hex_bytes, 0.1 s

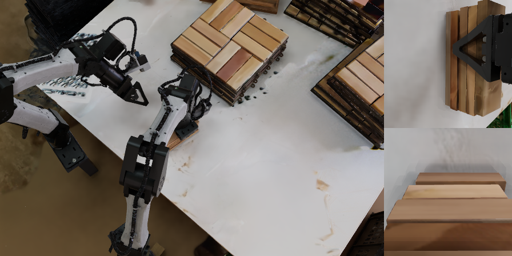R -35 1089 424, 0 100 0, 60 0 -80, 46. L -165 996 495, 67 67 -32, 44 -70 -56, 93. Camera 1125, 0 93 37, 100 0 0

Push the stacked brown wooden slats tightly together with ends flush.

8097FF7E67FE8147FE9D6800800800800800800011
